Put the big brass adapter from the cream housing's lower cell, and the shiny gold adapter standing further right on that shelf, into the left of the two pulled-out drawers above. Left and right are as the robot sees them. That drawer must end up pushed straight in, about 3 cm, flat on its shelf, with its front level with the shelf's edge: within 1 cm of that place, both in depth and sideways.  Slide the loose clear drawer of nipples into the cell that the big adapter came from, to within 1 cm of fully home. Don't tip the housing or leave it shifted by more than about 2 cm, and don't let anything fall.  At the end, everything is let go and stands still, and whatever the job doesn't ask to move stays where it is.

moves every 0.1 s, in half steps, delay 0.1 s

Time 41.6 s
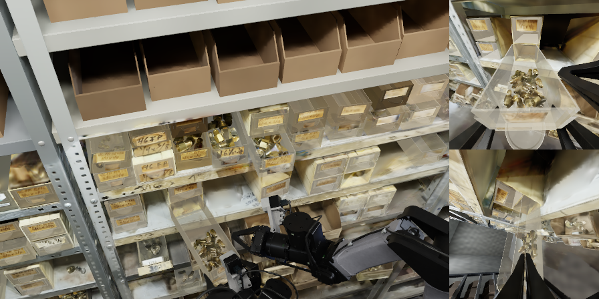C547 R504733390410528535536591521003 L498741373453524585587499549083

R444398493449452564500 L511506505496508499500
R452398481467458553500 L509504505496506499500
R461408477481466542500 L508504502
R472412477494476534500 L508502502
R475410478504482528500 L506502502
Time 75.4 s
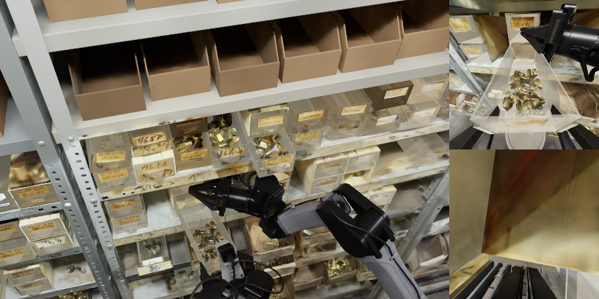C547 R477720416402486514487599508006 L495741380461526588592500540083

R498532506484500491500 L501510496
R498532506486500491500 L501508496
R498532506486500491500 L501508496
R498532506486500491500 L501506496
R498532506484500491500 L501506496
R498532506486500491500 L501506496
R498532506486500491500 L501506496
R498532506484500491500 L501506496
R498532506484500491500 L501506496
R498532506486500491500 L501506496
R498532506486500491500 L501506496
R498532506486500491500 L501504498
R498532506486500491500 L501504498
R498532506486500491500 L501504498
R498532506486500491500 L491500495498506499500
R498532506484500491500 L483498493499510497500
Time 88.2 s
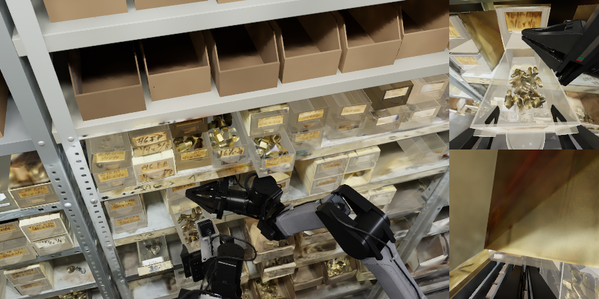C547 R475718412402486510486599505005 L485737389465536586593503537082

R507524490493498489500 L515472486511502497490
R509528492493498489500 L516482482513502498490
R510532495493498489500 L517494478513502498490
R509534497493500489500 L518494483513502498490
R510532501493500489500 L519492487513504498490
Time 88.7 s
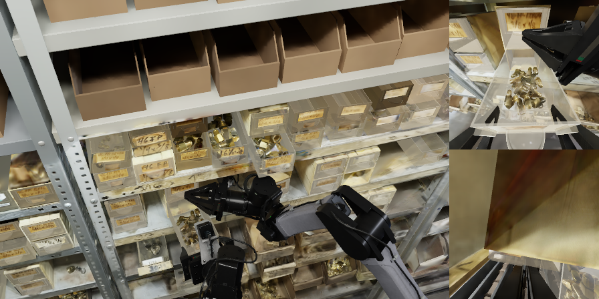C547 R475718410401486507486599504006 L484736387464536586592502538082

R513530506493502489500 L518492491511504499490
R512530508493502489500 L517490493511504499490
R512530508491502489500 L519490493511506499490
R512530508491502489500 L519490493511506499490
R514530510491504489500 L516492495509506499490
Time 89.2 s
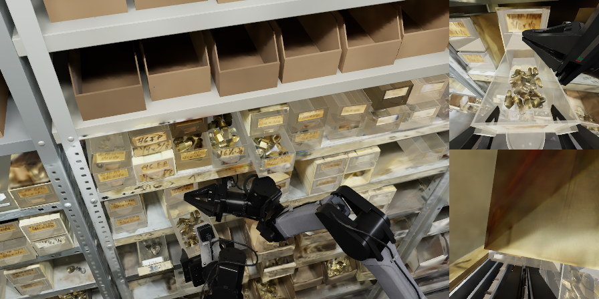C547 R474718409401486505486599505006 L485736386463534586592501539082

R514530515491506489500 L516490501506506500490
R514530517491508489500 L514490502506506500490
R515530519491508489500 L513490504506508500490
R515530519491508489500 L511490505506506500490
R514530521491508489500 L510490507504506499490
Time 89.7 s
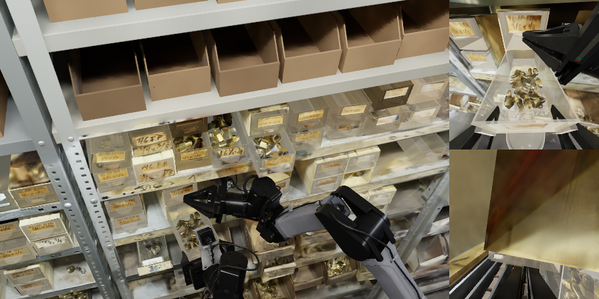C547 R474718408401486504486599505006 L485736385462533586592501540082

R514530521491510489500 L512488508504506499490
R514528521491510489500 L512488508504506499490
R514530521491510489500 L510488507504506499490
R516528522491510489500 L510490507504506499490
R516530522491510489500 L510490507504506499490
R520530523491508489500 L514492509503510499490
R525530522491506489500 L519494508500514500490
R530530524490506486500 L524496512500518500490
R536530526490506486500 L531500516501522498490
R536532526490506486500 L532506518503522499490
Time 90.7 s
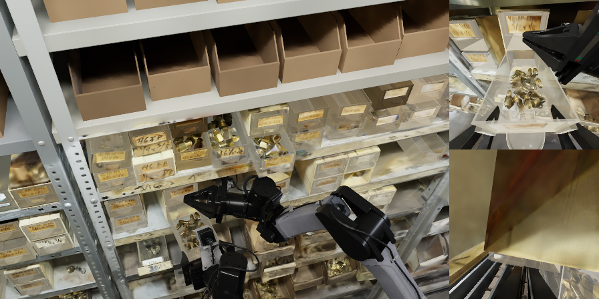C547 R475718408401486504486599505006 L485736384462533587592503539082

R532534525490506486500 L531514520503522497490
R527536521490506486500 L528524519506518495490
R523540520490506484500 L526534518508516496490
R518538516490506486500 L518534516508512496490
R512534510491506487500 L511528512508506496490
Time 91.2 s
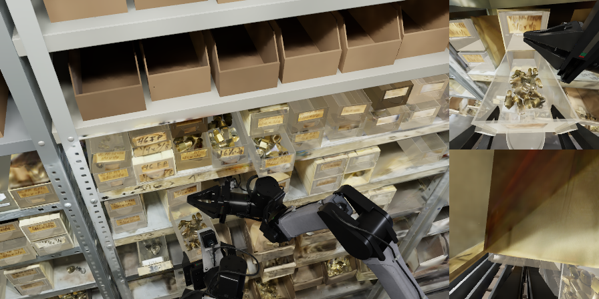C547 R477720408401488505488599504005 L485739385464530588593503537082

R512528510491506489500 L510520509503506497490
R512528510491504489500 L510520507501506496490
R512528510491504489500 L511520505499508496490
R512528510491504489500 L511520505499508496490
R512528510491504489500 L511520505497508497490
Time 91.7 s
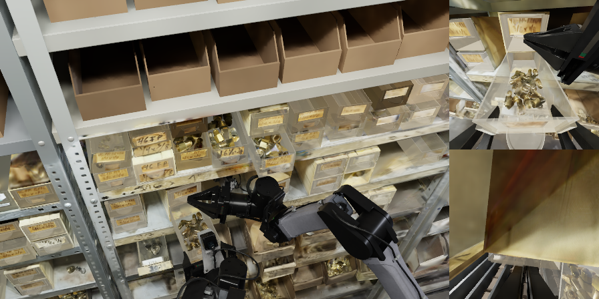C547 R477720409401488505488599504005 L485739386463527589593502537082

R512528510491504489500 L511520505497508497490
R512528510491504489500 L511520505497508497490
R512528510491504489500 L510520503497508497490
R512528510491504489500 L510518503495508496490
R512528510491504489500 L512518502494508498490
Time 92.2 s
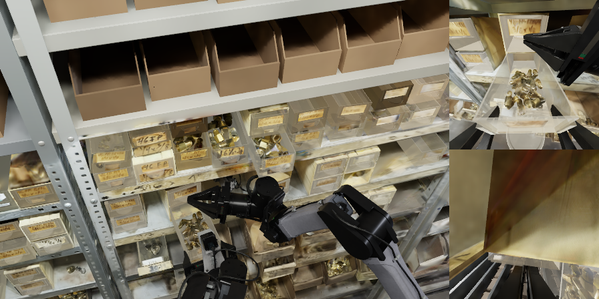C547 R477720409401488505488599505005 L486739386464526590593501538082

R512528510491504489500 L511516499492508498490
R512528510491504489500 L511516499492506498490
R512528510491504489500 L509516499492506498490
R512528510491504489500 L509516499492506500490
R512526510490504491500 L507516498492506500490
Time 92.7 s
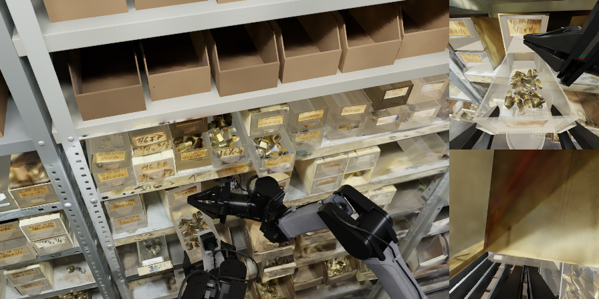C547 R477720409401488505489599505005 L485739386464526590593500537082

R512526510490504491500 L507514498494506500490
R512526510490504491500 L507514498494504500490
R512526510490504491500 L507514498494504500490
R512528510490504491500 L507514498493504502490
R512526510490504491500 L507514498493504502490
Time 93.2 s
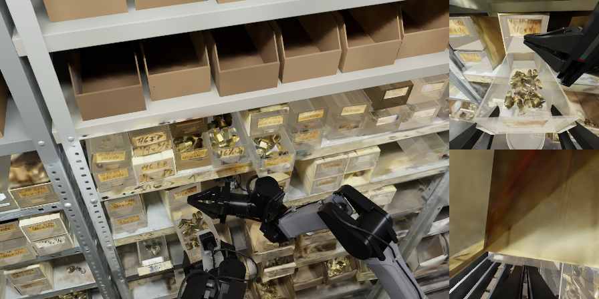C547 R477720409401488505489599505005 L485739387464526590593499537082

R512526510490504491500 L505514497493504502490
R512526510490504491500 L505514497494504500490
R512526510490504491500 L507514498494504500490
R512526510490504491500 L505514497494504500490
R512526510490504491500 L505512497494504500490
R512526510490504491500 L505512497494504500490
R512526510490504491500 L505512497494504500490
R512526510490504491500 L505512497494504500490
R512526510490504491500 L505512497494504500490
R512526510490504491500 L505512497494504500490
R512526510490504491500 L505510497496504501490
R512526510490504491500 L505510497
R512526510490504491500 L505508497
R512526510490504491500 L505508497
R512526510490504491500 L505506497
R512526510490504491500 L505506497
R512526510490504491500 L505506497
R512526510490504491500 L504506499
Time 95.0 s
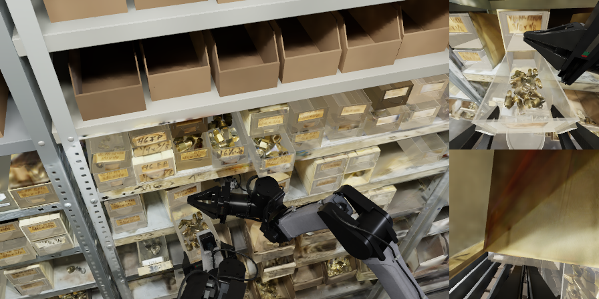C547 R477720409401488505489599505005 L485740386465527590593500537082

R512526510490504491500 L504504499
R512526510490504491500 L504504499
R512526510490504491500 L501506504500500500507
R512526510490504491500 L497508510
R512526510490504491500 L492508519
R512526510488504490500 L489502528
R510526507488504490500 L486500533
R509526505488502490500 L483498535
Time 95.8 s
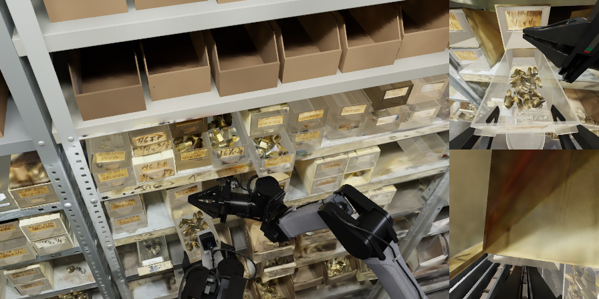C547 R477720410401489507489599506005 L486741388467528590594500534083

R508526500488500490500 L482492530503494499500
R505526497488500490500 L480488525503492499500
R504520495488498492500 L479488521503490499500
R502520494490498493500 L480486519504488499500
R500520492490496493500 L478486516504488499500
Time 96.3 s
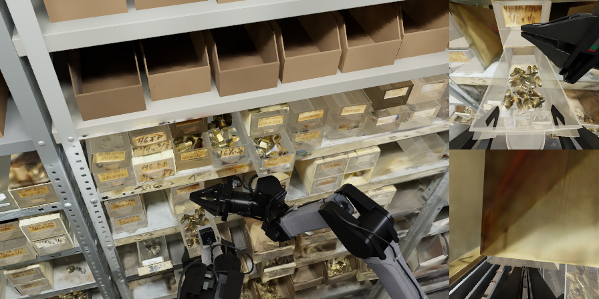C547 R478720411401489509489599506005 L486742391470529591595500531083

R500520492490496493500 L479486514504486499500
R501520490490496493500 L479486514506486500500
R501522490490496493500 L479486514506486500500
R501522490490496493500 L479486514506486500500
R501520490490496493500 L479486514506486500500
R501520490490496493500 L477486512506486500500
R499520489490496493500 L478486510506486500500
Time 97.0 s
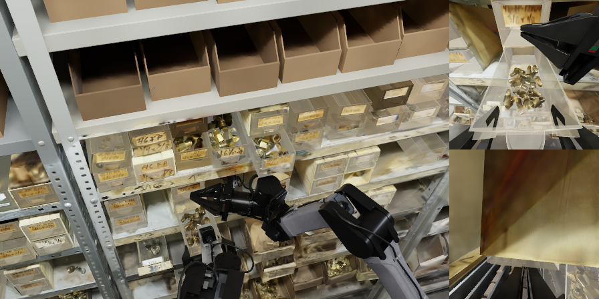C547 R478720412401489510489599506005 L486742391470529591595500531083

R499520489490496493500 L478486510506486500500
R499520489490496493500 L478486510506486500500
R499520489490496493500 L478486510506486500500
R498518493490496493500 L486476504499492497490
R495516496490498493500 L496464499491496495490
R495516494490498493500 L495452496489494496490
R494516492489496495500 L490446497489492496490
R493516489490496493500 L487450500497490497490
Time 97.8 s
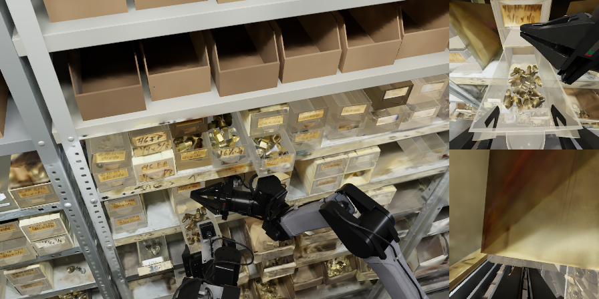C547 R478720413401489511489599506005 L487739390472538588595500530082

R492516491491496495500 L485454502501488498490
R491516489491496495500 L487452496508486500490
R489514488491494495500 L489450488512482502490
R485514487491494495500 L490450484516480503490
R484514485491494495500 L489452482518476503490
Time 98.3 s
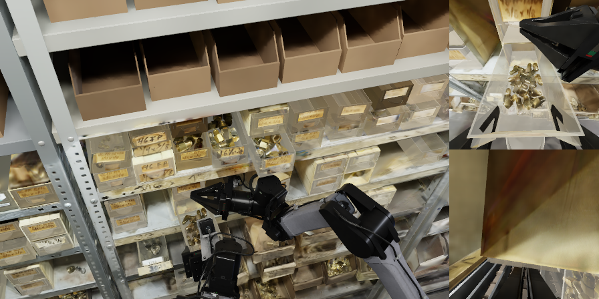C547 R478720412401489510489599506005 L487739388472545585595501531082

R483516486491496495500 L487456481518476503490
R483516486491496495500 L485460481520474504490
R483516486491496495500 L483462486520478504490
R483516486491494495500 L480464492520480504490
R485520487492494493500 L480476498522486505490
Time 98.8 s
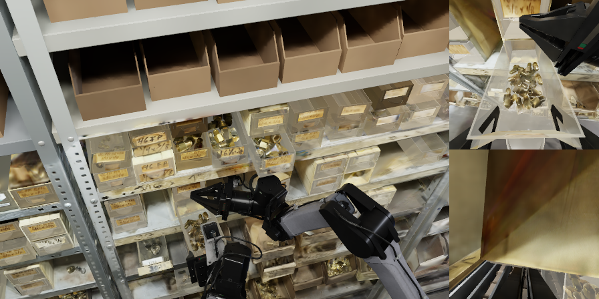C547 R478720412401489510489599505005 L489740386469546583594501534082

R487522488492496493500 L481488500524492505490
R489524488492496493500 L480490502524492505490
R491526489492496493500 L480488502522492505490
R489526488492496493500 L482482503518492503490
R489526488492496493500 L482480503516492503490
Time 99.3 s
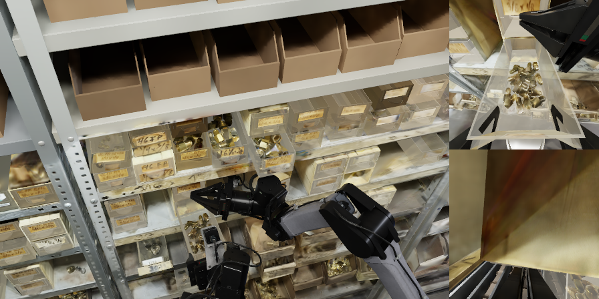C547 R478720412401489510489599505005 L489742386470541586594501533082

R489526488492496493500 L482478503514490502490
R489526488492496493500 L482478503514490502490
R489526488492496493500 L482478503514490502490
R489526488492496493500 L482478503514490502490
R489526488492496493500 L482478503514490502490
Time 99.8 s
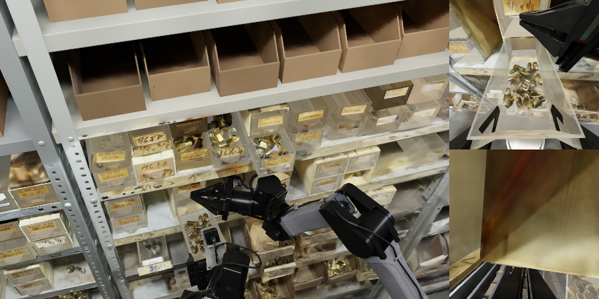C547 R478720412401489510489599505005 L489742386470541586595501533082

R489526488492496493500 L484478503512490502490
R489526488492496493500 L484478503512490502490
R489526488492496493500 L484478503510490501490
R489526488492496493500 L484480503510490501490
R489526488492496493500 L484480503510492501490
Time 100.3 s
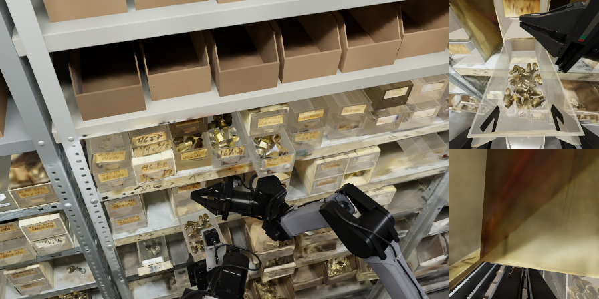C547 R478720412401489510489599505005 L489742385470539587595501532082

R489526488492496493500 L486482504508492500490
R489526488492496493500 L489484503508492500490
R489526488492494493500 L491484503506494500490
R489526488492494493500 L491484503506494500490
R489526488492494493500 L491486503506494500490
R489526488492494493500 L491486503506494500490
R489526488492494493500 L491486503506494500490
R489526488492494493500 L492486504506494500490
R490526486492494493500 L492486504506494500490
R489526488492494493500 L492486504506494500490
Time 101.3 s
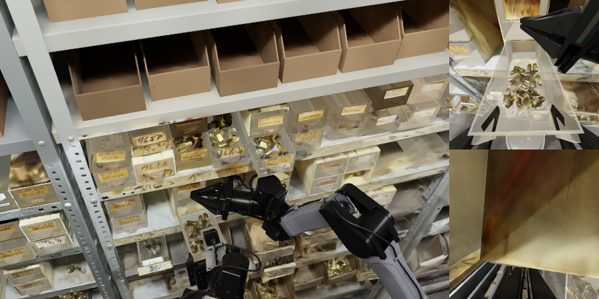C547 R478720412401489510489599505005 L489741386470538587595501533082

R489526488492494493500 L493488502504494499490
R489526488492494493500 L493490502504494499490
R489526488492494493500 L493490502504496501490
R489526488492494493500 L493490502
R489526488492494493500 L493492502
R489526488492494493500 L493492502
R490526486492494493500 L494492500
R490526486492494493500 L494494500
R489526488492494493500 L494494500
R489526488492494493500 L494494500
R489526488492494493500 L494494500
R489526488492494493500 L496494501
R489526488492494493500 L496496501
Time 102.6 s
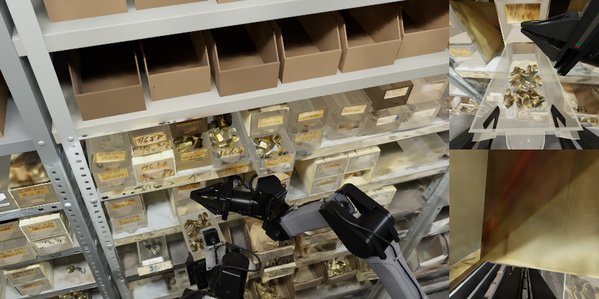C547 R478720412401489510489599505005 L489740386469537588594500533082

R489526488492494493500 L496496501
R489526488492494493500 L496496501
R489526488492494493500 L496498501
R489526488492494493500 L496498501
R489526488492494493500 L496498499
R494528492492498493500 L496498499500504500507
R499528497490500491500 L498500499500510500500
R499530497490500491500 L497502501500512500500
R499530497490498491500 L497508501498516499500
R497530495490498491500 L496508513498514499500
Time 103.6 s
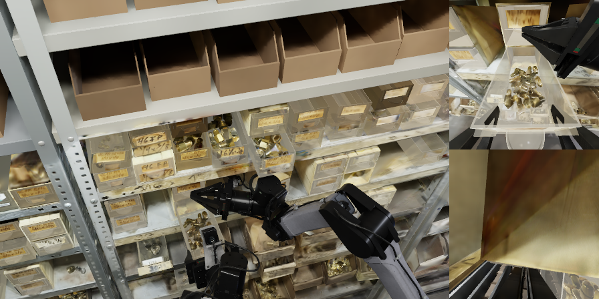C547 R478720412401489510489599505005 L488739386470536589595500532083

R496530492490498491500 L496508526498514499500
R496530492490498491500 L494508538498512499500
R498530493490498491500 L495506549498510499500
R497530495490498491500 L496506553499508497500
R496530492490496491500 L499506550499508497500
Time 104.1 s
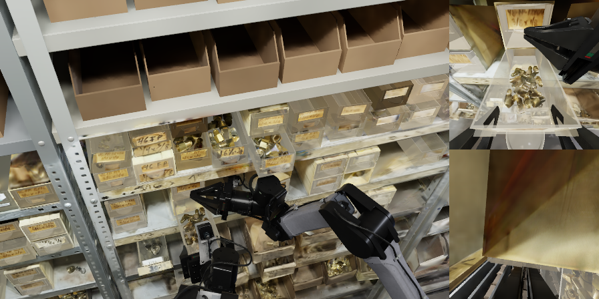C547 R478720413401489511489599505005 L485739391471536589595501531083

R497530491490496491500 L502504542499508497500
R497530491490496491500 L504504535499508497500
R497530491492496491500 L507504525499508497500
R497530491492496491500 L507504523501510498500
R497530491492496491500 L508504521501510498500
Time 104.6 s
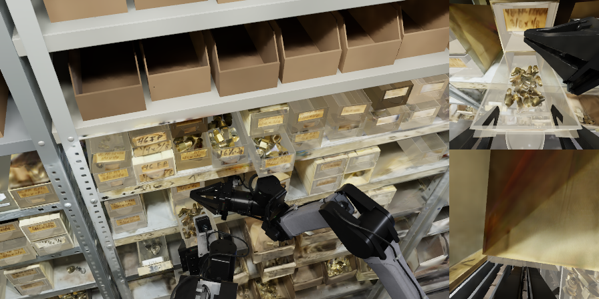C547 R478720413401489512489599505005 L484739394470536588595501532083

R497530491492496491500 L508504521501510498500
R497530491492496491500 L509504519501510498500
R497528491492496491500 L509504519499510497500
R497528491492496491500 L510504516499510497500
R497530491492494491500 L512504510499510497500
R497530491492494491500 L513504506499508497500
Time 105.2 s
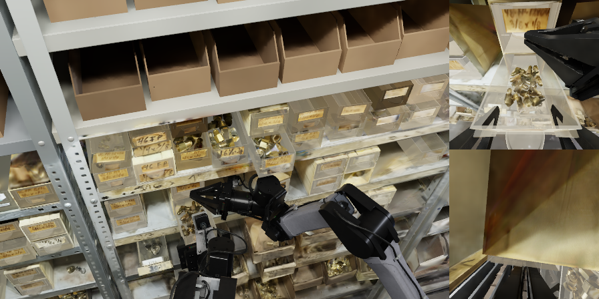C547 R478720413401489512489599505005 L483739396471536589595500531083

R497528489492494491500 L513504504499508497500
R497528489492494491500 L514504502499508497500
R499530491492494491500 L514504502499508497500
R497528489492494491500 L514504502499508497500
R497528489492494491500 L515504500499506497500
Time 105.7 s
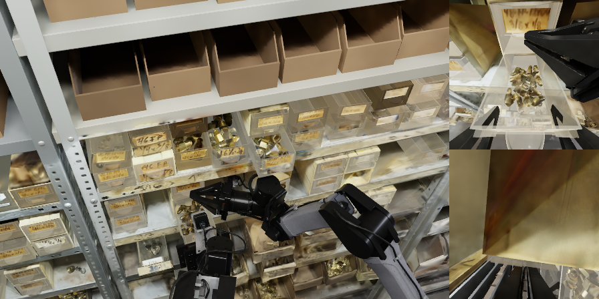C547 R478720413401489512489599505005 L483739396471536589595500531083

R497530489492494491500 L515504500499506497500
R499530491492494491500 L515504500499506497500
R499528491492494491500 L515504500499506497500
R497526491492494493500 L506486500501500498490
R495524490492496493500 L496470499500494500490
R495522490492496493500 L496460499500490500490
R495518490492496493500 L495450496502488501490
R494518492491496495500 L491450495504486501490
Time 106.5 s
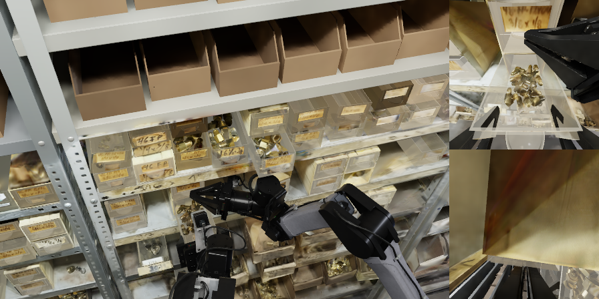C547 R478720413401489512489599505005 L483739396471539587595500531082

R492516491491494495500 L489448495508484502490
R493516489491494495500 L487448494510482503490
R493516489491494495500 L485448495511480504490
R491516487492492493500 L486448490513480504490
R492516485492492493500 L486448485513478504490
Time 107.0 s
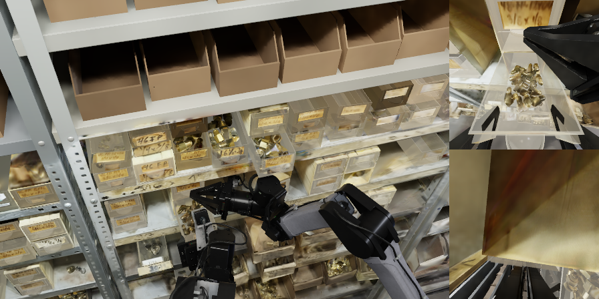C547 R478720413401488512489599505005 L484739396470542586595500532082

R490516484492492493500 L486452479515478505490
R490516484491492495500 L486454477515478505490
R491516487492494493500 L485462474515478507490
R491518489492494493500 L485470472515480507490
R491518489492494493500 L483470474515482507490
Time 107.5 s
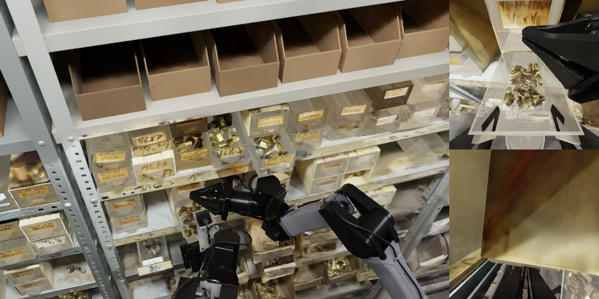C547 R478720412401489509489599505005 L485739395467542585593500536082

R490518491492496493500 L482470476515482507490
R492516493491496495500 L481468480513484506490
R492516493491498495500 L481468480513484506490
R492516493491498495500 L481468480513484506490
R492516493493498496500 L483468480513484506490
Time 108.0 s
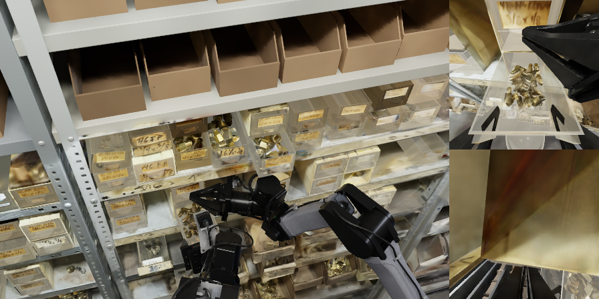C547 R478720411401489508489599505005 L485739394467542585593500537082

R491516495494498494500 L483468482513486506490
R492516498492498493500 L480468490513486506490
R494518500492500493500 L482470497511488504490
R494518500492500493500 L481470500511488504490
R495518503492500493500 L483470501511488504490
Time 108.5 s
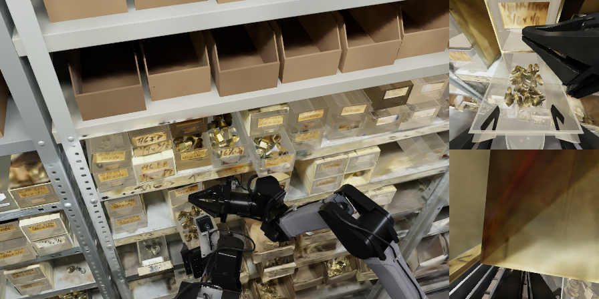C547 R477720410401489506489599505005 L485739392465541584592500538082

R495518503492502493500 L482472503511490504490
R495518503492502493500 L484474503510490503490
R495520503492502493500 L484474505510490503490
R494520505492502493500 L486476506510492503490
R496522505492502493500 L487478507510492501490
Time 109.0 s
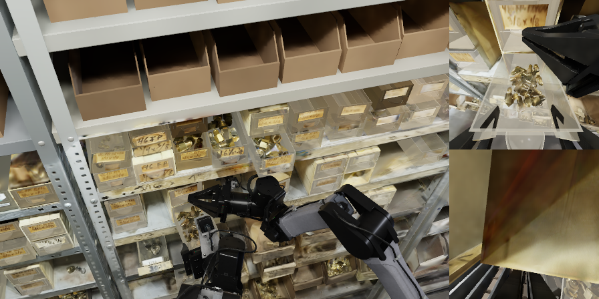C547 R477719409401488506488599505005 L485738391464540584592502539082

R496522505492502493500 L487478507510494501490
R496522505492502493500 L489480507510494501490
R496522505492502493500 L489480507510494501490
R496522505492502493500 L489480507510494501490
R496524505492502493500 L489480507510494501490
R496522505492502493500 L489480507510494501490
R496522505492502493500 L489480507510494501490
R496524505492502493500 L489480507511494499490
R496522505492502493500 L489480507511494499490
R496522505492502493500 L491480508511494499490
R496524505492502493500 L494490505509498499490
R496522505492502493500 L499500504507502498490
R496508505492502498514 L501508503505504497490
R496494505493502502511 L504516501505504497490
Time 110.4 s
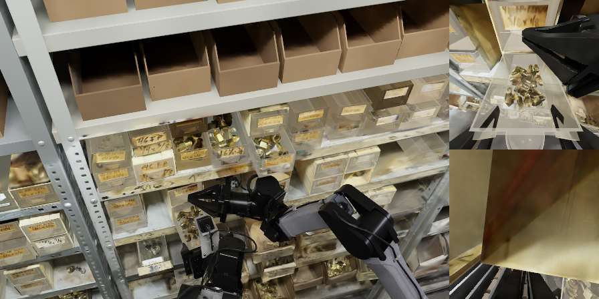C547 R477720409401489506489599504011 L484738391463540584592503539082

R497490503494502505517 L506516502506504495490
R496484499500500506511 L520516504504510493490
R495484496503500505507 L522518505504510493490
R492482491505498506500 L531520508502514492490
R491476489508496507500 L539524508500518492490
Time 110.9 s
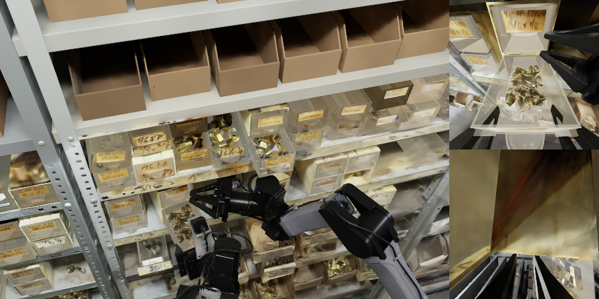C547 R478722412401491510491600498027 L480737390457537582589504545082

R491476487508496507500 L539524508500520492490
R491476487508496507500 L537524507499518491490
R493474489508496509500 L536520507498518493490
R493474489508496507500 L536518507498518493490
R493474489508496507500 L534516506497518495490
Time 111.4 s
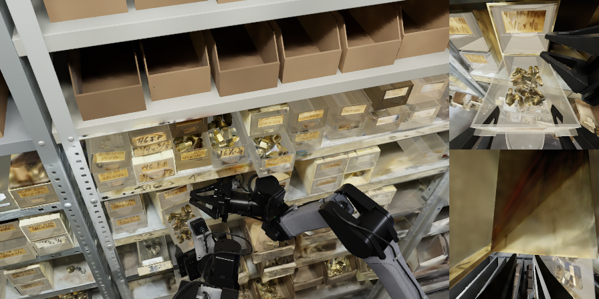C547 R478723412401492510491600498027 L480738391457535583589501546082

R493474489508498507500 L532514506495518494490
R493474489508498507500 L532512506495518496490
R495474490508498507500 L532512506495518496490
R494474492506498506500 L528510504495516496490
R494476492506498506500 L528510504495516496490
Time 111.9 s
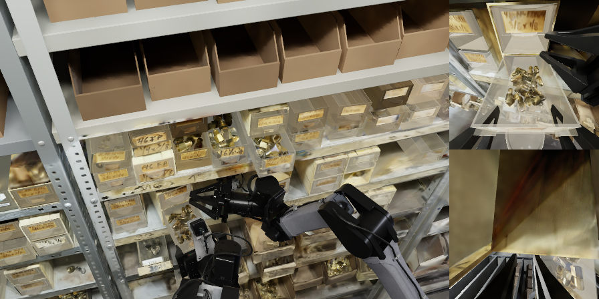C547 R477722412401491510491600499027 L480738391457535583589501546082

R497478495505498506500 L526510504495516496490
R499480497505498506500 L525510506495516496490
R499484497 L524510503495514496490
R500486500 L522510505495514496490
R502490501 L520510504495512496490
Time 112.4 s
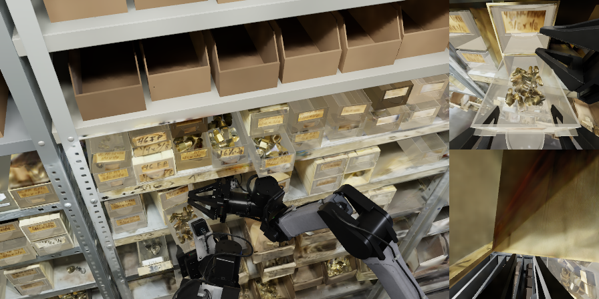C547 R477721411401489509489599500027 L481738391459535584590501544082

R501492503 L518510503495510496490
R503496503 L514508502497508497490
R503498505 L510506501497506497490
R503500505 L506506500
R503502505 L504504499
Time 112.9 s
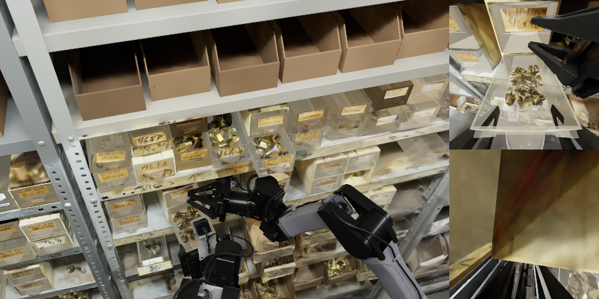C547 R477719410401487507488599502027 L483739391463537585592500540082

R503502505
R503502505
R503502505
R503504505
R503502505
R501504490499492497500 L501502498500500500514
R502506473499482496500 L500502500500500500510
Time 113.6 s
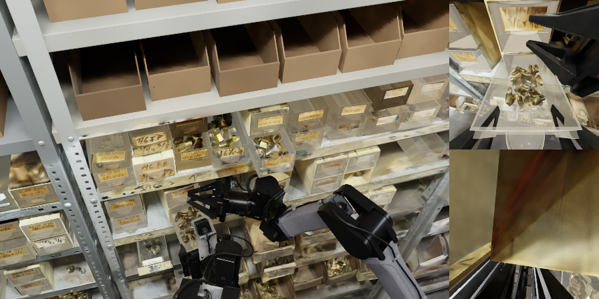C547 R477719410401488507488599502027 L484739392465537586592500538084

R502506459501474496500 L508506473500498500508
R501506444501466496500 L502512446499490504500
R500508439502464494500 L510516421501488504500
R497512436502466494500 L505524409498484506500
R522504436499490491488 L480526429495478509466
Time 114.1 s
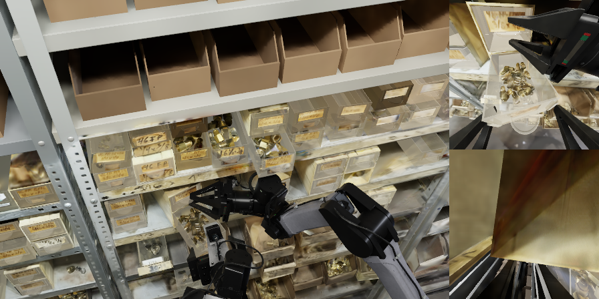C547 R478718406401487494487599502027 L495738385476535591596494528092

R551498443496516486488 L453528450493472510466
R591488444495544484494 L445526468490472512481
R610468448498562487500 L451526474490476512500
R624460463503572490512 L448526473490476514500
R639452491509580492512 L441528473490474514500
